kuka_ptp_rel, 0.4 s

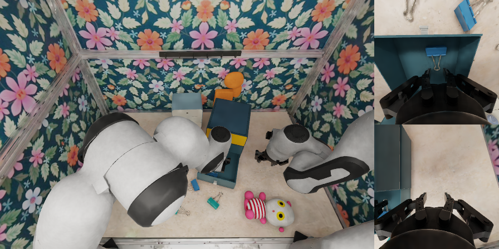R joints -46 -4 -7 -165 -46 172 23, 378 -298 99, 23 -8 -97, -32 -95 0, 51. L joints -17 31 16 -125 -5 164 106, 413 -69 42, 20 -6 -98, 31 95 0, 36. Camera -51 77 889, 65 -1 -76, -3 -100 -1

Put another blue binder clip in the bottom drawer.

R: PTP_REL {A1 0.03, A2 0.05, A3 -0.04, A4 0.02, A5 -0.03, A6 0.04, A7 0.02}
R: GRIP(50.9)
L: PTP_REL {A1 -2.41, A2 -8.13, A3 3.31, A4 -1.77, A5 2.77, A6 -6.62, A7 -3.24}
L: GRIP(36.3)
